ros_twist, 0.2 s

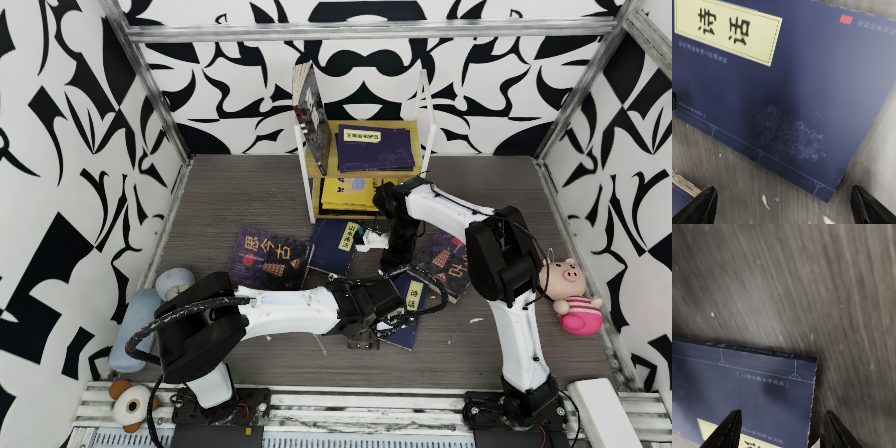R 315 -76 34, -25 8 -96, 90 -34 -26, 50. L 188 -7 45, 34 -23 -91, -93 2 -35, 85. Camera -122 45 873, 57 3 -82, 2 -100 -2

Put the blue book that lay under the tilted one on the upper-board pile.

right_twist: {linear: {x: -0.005, y: -0.002, z: -0.027}, angular: {x: -0.02, y: 0.00, z: 0.00}}
right_gripper: {position: 0.051}
left_twist: {linear: {x: -0.001, y: 0.003, z: -0.027}, angular: {x: 0.00, y: 0.00, z: 0.00}}
left_gripper: {position: 0.086}
